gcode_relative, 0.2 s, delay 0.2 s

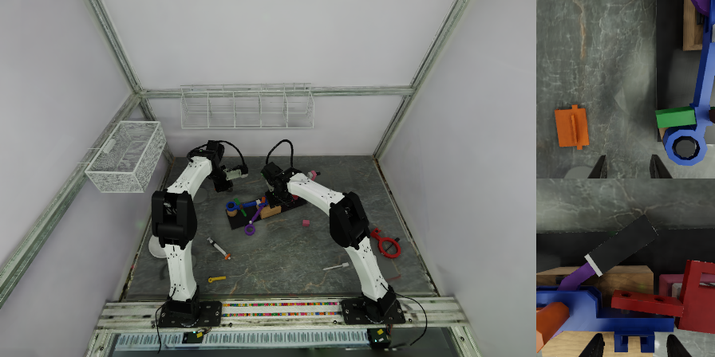R 411 5 68, 25 9 -96, 36 -93 1, 47. L 456 211 126, 24 -24 -94, -93 -32 -15, 33. Camera -114 58 871, 64 -2 -77, -2 -100 1

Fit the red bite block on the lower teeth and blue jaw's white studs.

T1 G91 G1 X-0.2 Y0.3 Z0.6 A0.2 B-0.2 C0.0 S14.3
T2 G91 G1 X0.0 Y0.0 Z0.0 A0.0 B0.0 C0.0 S31.7
